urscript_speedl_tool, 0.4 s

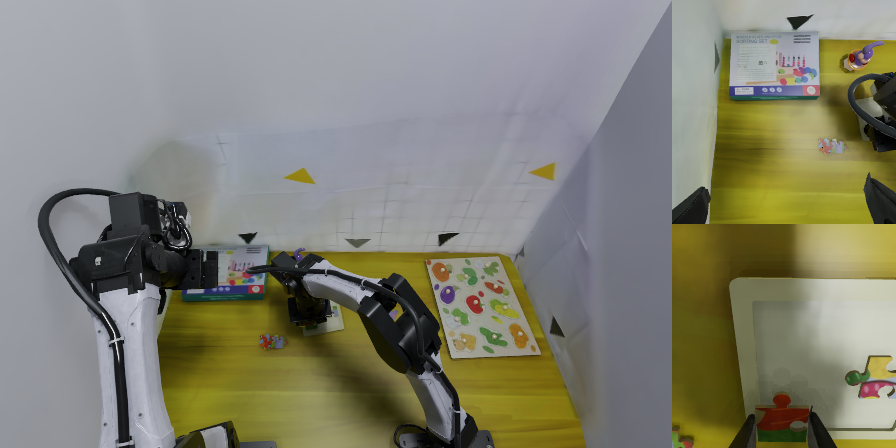R -51 879 374, 1 100 1, 98 -1 20, 29. L -266 579 342, -3 88 48, 100 0 5, 92. Camera 903, 1 78 62, 100 -2 0

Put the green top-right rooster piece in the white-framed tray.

speedl(in_tool([-0.001, 0.001, -0.002, 0.00, 0.00, 0.00]), a=5) # right
rq_move(183) # right
speedl(in_tool([0.000, 0.000, 0.000, 0.00, 0.00, 0.00]), a=5) # left
rq_move(0) # left
